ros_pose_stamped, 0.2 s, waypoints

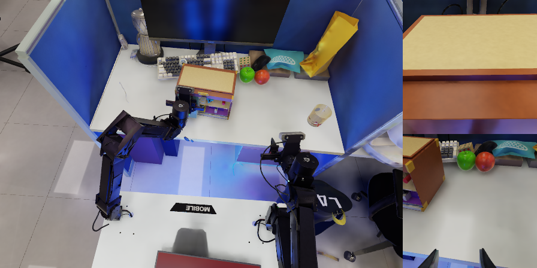R 264 -295 197, 93 12 -33, 13 -99 -2, 31. L 512 59 115, 96 -11 -24, -12 -99 0, 23. Camera -118 -21 908, 48 1 -88, 6 -100 2
right_pose: {position: {x: 0.2636, y: -0.2952, z: 0.1972}, orientation: {x: -0.815, y: -0.046, z: -0.576, w: 0.044}}
right_gripper: {position: 0.0309}
left_pose: {position: {x: 0.5116, y: 0.0594, z: 0.1149}, orientation: {x: 0.785, y: -0.046, z: 0.617, w: 0.036}}
left_gripper: {position: 0.0235}

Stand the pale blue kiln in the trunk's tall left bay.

right_gripper: {position: 0.0318}
left_pose: {position: {x: 0.5110, y: 0.0593, z: 0.1130}, orientation: {x: 0.788, y: -0.050, z: 0.612, w: 0.035}}
left_gripper: {position: 0.0239}
